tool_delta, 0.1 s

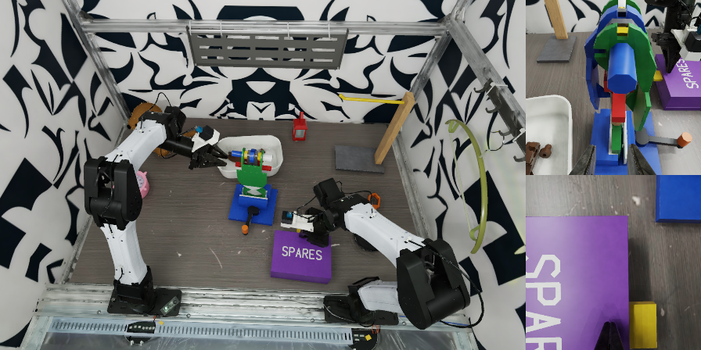R 123 849 360, -42 90 7, 14 -1 99, 0. L -118 709 541, 91 39 -12, -14 4 -99, 26. Camera 925, 0 82 57, 100 0 0

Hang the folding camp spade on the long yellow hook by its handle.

R495494504502498501500 L509504503497507497499
